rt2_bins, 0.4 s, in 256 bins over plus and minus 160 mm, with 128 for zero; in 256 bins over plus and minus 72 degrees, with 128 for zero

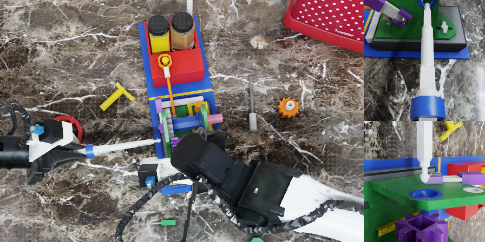R 234 -11 126, 62 34 -71, 72 11 68, 21. L 224 195 106, 13 -86 -50, -99 -16 2, 12. Camera 1 -2 853, 36 1 -93, 0 -100 -1

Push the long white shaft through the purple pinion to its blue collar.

0 131 127 125 128 128 128 255 128 128 128 128 128 128 255
